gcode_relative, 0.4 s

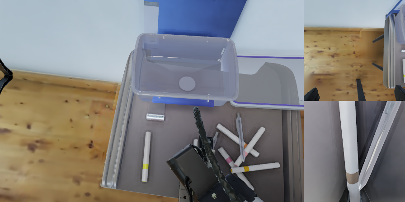R 155 -121 15, 18 0 -98, -1 -100 0, 14. L 274 273 316, 46 -2 -89, -1 -100 2, 93. Camera 102 -16 704, 36 3 -93, 8 -100 0

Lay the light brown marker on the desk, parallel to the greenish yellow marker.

T1 G91 G1 X0.9 Y0.3 Z-0.7 A-0.6 B0.4 C-0.3 S0.0
